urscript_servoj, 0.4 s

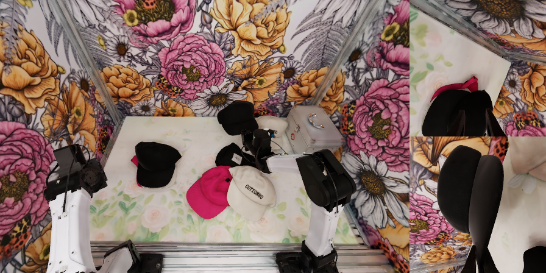R joints 19 116 60 39 8 83, 530 -143 130, 94 19 -29, -25 -22 -94, 8. L joints 28 61 55 -44 0 -90, 262 441 210, 57 29 -77, 68 36 64, 26. Camera -61 58 795, 64 -1 -76, -1 -100 0
servoj([0.3322, 2.0223, 1.0499, 0.6797, 0.1341, 1.4439]) # right
rq_move(233) # right
servoj([0.4952, 1.0613, 0.9590, -0.7758, 0.0082, -1.5655]) # left
rq_move(183) # left

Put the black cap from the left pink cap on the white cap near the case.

servoj([0.2167, 1.8975, 0.9533, 0.6996, 0.1148, 1.3880]) # right
rq_move(255) # right
